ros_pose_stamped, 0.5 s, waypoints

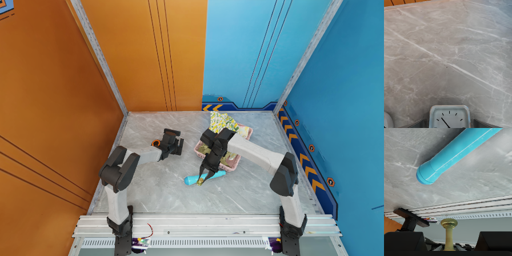R 177 23 170, -36 39 -84, -48 -86 -19, 18. L 435 181 18, 72 -19 -66, -26 -97 0, 74. Camera -107 62 879, 64 1 -77, 0 -100 -1
right_pose: {position: {x: 0.1767, y: 0.0234, z: 0.1698}, orientation: {x: -0.936, y: 0.217, z: 0.230, w: 0.157}}
right_gripper: {position: 0.0184}
left_pose: {position: {x: 0.4348, y: 0.1808, z: 0.0184}, orientation: {x: 0.904, y: -0.119, z: 0.406, w: 0.051}}
left_gripper: {position: 0.0740}

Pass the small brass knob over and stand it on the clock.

right_pose: {position: {x: 0.1762, y: 0.0229, z: 0.1688}, orientation: {x: -0.935, y: 0.218, z: 0.231, w: 0.155}}
right_gripper: {position: 0.0000}
left_pose: {position: {x: 0.2597, y: 0.1737, z: 0.1350}, orientation: {x: 0.828, y: -0.185, z: 0.526, w: 0.057}}
